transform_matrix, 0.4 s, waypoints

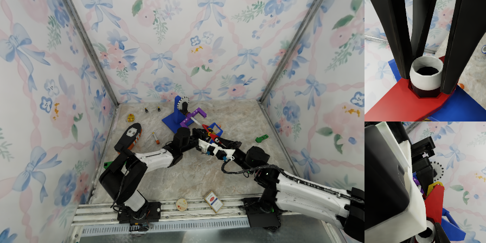R 243 -81 240, 79 61 -10, 42 -40 81, 21. L 296 -52 221, 46 -88 -14, -33 -3 -94, 30. Camera -123 113 859, 62 -3 -78, -5 -100 1
right matrix: -0.458 0.416 0.786 0.243 0.681 -0.404 0.611 -0.081 0.571 0.815 -0.099 0.240; gripper: 0.021
left matrix: -0.822 -0.333 0.462 0.296 -0.481 -0.027 -0.876 -0.052 0.305 -0.942 -0.138 0.221; gripper: 0.030

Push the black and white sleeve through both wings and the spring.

right matrix: -0.648 0.219 0.730 0.245 0.622 -0.401 0.673 -0.078 0.440 0.890 0.124 0.258; gripper: 0.000
left matrix: -0.823 -0.064 0.565 0.299 -0.560 -0.074 -0.825 -0.045 0.095 -0.995 0.025 0.249; gripper: 0.027
